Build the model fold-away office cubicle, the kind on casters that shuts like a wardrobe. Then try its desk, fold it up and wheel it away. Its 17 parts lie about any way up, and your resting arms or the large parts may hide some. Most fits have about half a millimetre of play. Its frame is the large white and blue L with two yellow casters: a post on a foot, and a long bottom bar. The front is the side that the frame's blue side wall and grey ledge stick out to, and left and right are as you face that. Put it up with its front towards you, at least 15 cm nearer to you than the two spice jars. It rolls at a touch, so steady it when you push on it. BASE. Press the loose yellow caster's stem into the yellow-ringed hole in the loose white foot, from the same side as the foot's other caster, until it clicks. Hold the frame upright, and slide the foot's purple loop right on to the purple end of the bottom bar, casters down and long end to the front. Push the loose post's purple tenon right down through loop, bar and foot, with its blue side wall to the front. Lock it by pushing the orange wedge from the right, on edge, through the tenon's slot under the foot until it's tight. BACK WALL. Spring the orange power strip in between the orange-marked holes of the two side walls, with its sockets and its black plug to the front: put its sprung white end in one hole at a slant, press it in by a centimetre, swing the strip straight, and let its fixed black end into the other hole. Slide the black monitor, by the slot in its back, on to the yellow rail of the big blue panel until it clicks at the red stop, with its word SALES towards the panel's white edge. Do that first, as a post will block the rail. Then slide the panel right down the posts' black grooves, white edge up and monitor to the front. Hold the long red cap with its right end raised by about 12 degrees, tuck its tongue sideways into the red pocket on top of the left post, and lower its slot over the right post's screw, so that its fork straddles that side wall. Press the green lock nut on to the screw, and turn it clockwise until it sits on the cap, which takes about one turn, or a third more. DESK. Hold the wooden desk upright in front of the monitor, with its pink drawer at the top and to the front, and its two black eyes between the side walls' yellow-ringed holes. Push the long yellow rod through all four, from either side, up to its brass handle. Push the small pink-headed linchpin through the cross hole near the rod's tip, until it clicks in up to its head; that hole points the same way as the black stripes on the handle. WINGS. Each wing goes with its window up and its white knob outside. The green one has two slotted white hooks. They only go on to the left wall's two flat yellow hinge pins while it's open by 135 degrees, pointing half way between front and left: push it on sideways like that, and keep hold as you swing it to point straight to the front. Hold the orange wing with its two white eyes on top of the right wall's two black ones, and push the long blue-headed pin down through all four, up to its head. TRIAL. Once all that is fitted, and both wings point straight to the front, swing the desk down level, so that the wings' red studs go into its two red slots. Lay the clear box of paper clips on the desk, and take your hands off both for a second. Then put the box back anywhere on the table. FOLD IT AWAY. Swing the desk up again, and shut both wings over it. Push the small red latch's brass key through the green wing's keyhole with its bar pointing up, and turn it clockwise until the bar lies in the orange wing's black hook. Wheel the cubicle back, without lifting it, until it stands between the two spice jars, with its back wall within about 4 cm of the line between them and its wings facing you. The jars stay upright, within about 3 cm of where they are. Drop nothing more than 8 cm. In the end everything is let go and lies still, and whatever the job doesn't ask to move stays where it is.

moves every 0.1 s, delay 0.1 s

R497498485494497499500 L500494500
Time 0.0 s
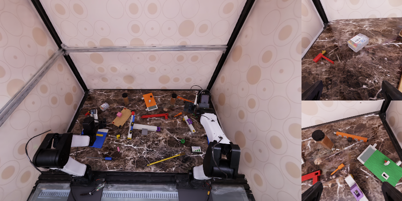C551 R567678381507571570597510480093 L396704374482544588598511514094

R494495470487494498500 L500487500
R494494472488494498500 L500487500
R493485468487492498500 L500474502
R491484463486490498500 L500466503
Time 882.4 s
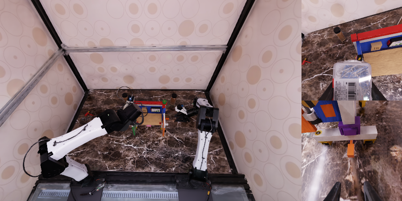C551 R542715380418557495501511599036 L466654352494566575597521489049

L528510496492490500490
L522521502491491499490
L516526507490492498490
L518529512490494496490
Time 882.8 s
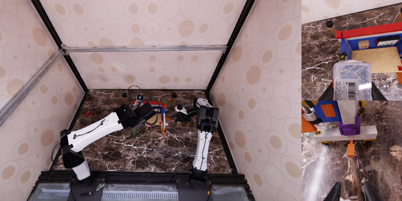C551 R542715380418557495501511599035 L478658351492573568598517493049

L519530518490495494490
L516526517492496494490
L519527519492497493490
L521524519493498492490
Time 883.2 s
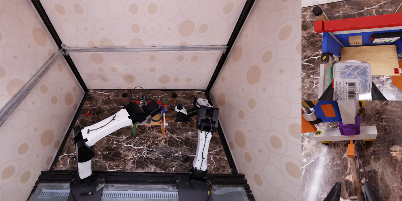C551 R542715380418557495501511599035 L483667355494581558599511495049

L521523520494498492490
L516519518496498494490
L512518514497498495490
L509515512499498496490
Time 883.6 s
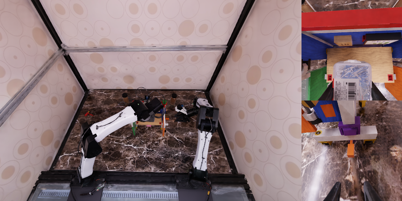C551 R542715380418557495501511599035 L489674359499585552600504495049

L507513511500498497490
L505514511
L503515510500498500490
L502516509
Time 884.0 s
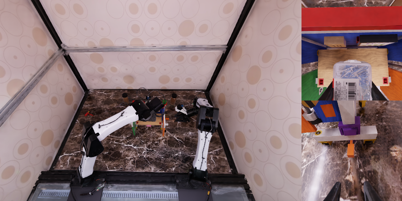C551 R542715380418557495501511599035 L492676360503586551600499495049

L500516509499498501490
L500516509
L499515509
L498513508
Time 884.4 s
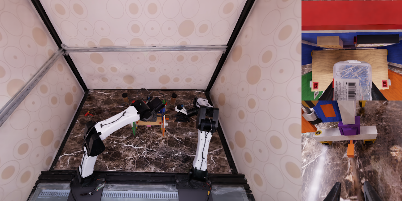C551 R542715380418557495501511599035 L493679361504587549600498495049

L497510507
L496509506
L496509506501498502490
L495510506501498502490
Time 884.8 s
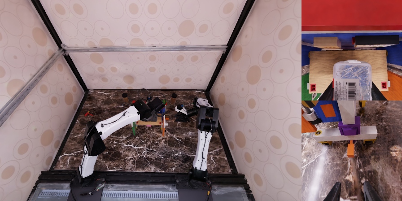C551 R542715380418557495501511599035 L493679362505587549600498495049

L496508505501498502490
L497505504
L498501503
L498499502
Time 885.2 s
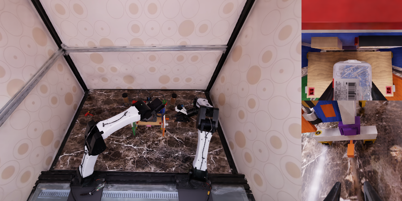C551 R542715380418557495501511599035 L493682363503587549600499496049

L498498501
L498498500
L499498500
hold
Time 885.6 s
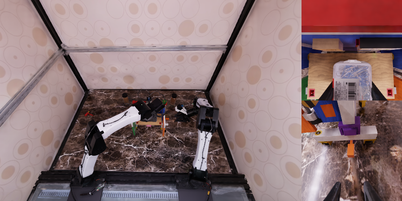C551 R542715380418557495501511599035 L492682363502587550600500497049

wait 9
L500502499
L499505500
L500506500
L501505501
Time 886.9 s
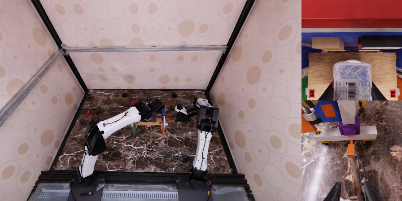C551 R542715380418557495501511599035 L492684363500587549600501497049

L502503503502500498490
L502503503502500498490
L502501503503500498490
L502499503503500498490
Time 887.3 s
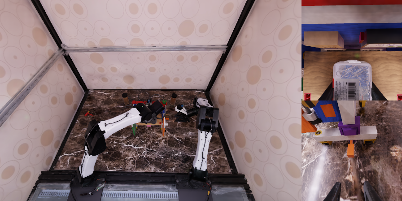C551 R542715380418557495501511599035 L492688363500587549600502497049

L502498503503500498490
L500500500500500500490
L500500500
hold
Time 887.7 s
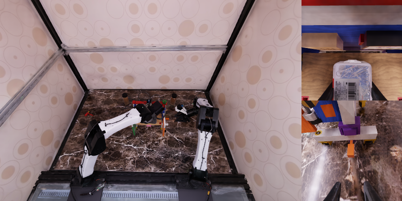C551 R542715380418557495501511599035 L492688363500586550600501497049

hold
L500500500500500500524
L500500500500500500524
L500500499500500500521
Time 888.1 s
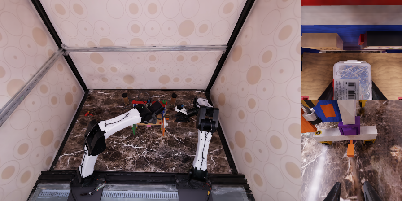C551 R542715380418557495501511599035 L492688363500586550600501497070

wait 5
L500495497
L500489495
L500484492
L500478492
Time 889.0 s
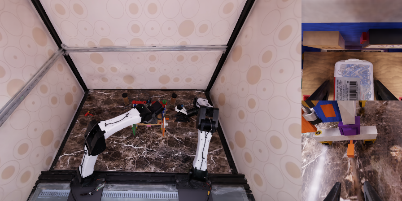C551 R542715380418557495501511599035 L491687363499587549600502498071

L501476491
L502474489
L502477491
L501482494
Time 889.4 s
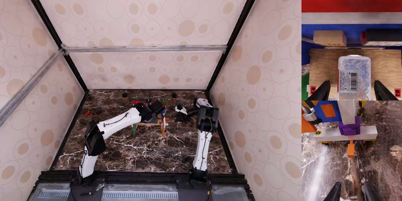C551 R542715380418557495501511599035 L491683361499587549600502498071

L501486496
L501489497
L502489498
L503488498
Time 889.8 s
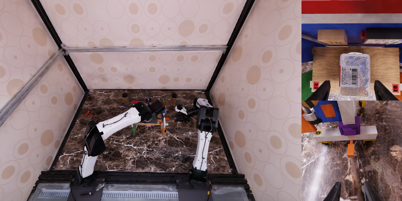C551 R542715380418557495501511599035 L491683360498587549600503498071

L503489498
L502491499
L501496499
hold
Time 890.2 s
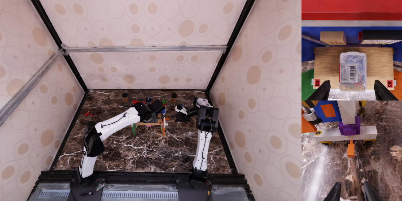C551 R542715380418557495501511599035 L491679360500586551600501498071

hold
L500502500
L500502500
L500502500
L500502500
L500502500
L500502500
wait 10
